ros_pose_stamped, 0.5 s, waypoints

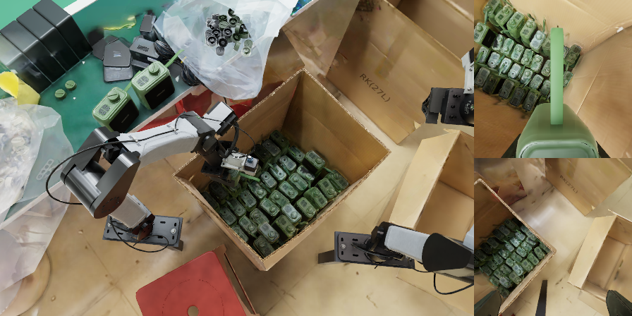R 269 -364 880, 49 -4 -87, -1 -100 4, 92. L 174 89 602, -17 -41 -90, -97 25 7, 48. Camera -99 47 1487, 34 3 -94, 9 -100 0
right_pose: {position: {x: 0.2692, y: -0.3644, z: 0.8797}, orientation: {x: 0.968, y: -0.002, z: 0.251, w: 0.020}}
right_gripper: {position: 0.0920}
left_pose: {position: {x: 0.1736, y: 0.0894, z: 0.6025}, orientation: {x: 0.602, y: -0.766, z: 0.111, w: 0.198}}
left_gripper: {position: 0.0485}

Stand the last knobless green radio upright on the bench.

right_pose: {position: {x: 0.2674, y: -0.3610, z: 0.8757}, orientation: {x: 0.970, y: 0.004, z: 0.244, w: 0.011}}
right_gripper: {position: 0.0922}
left_pose: {position: {x: 0.1972, y: 0.0963, z: 0.7450}, orientation: {x: 0.692, y: -0.686, z: 0.154, w: 0.167}}
left_gripper: {position: 0.0300}
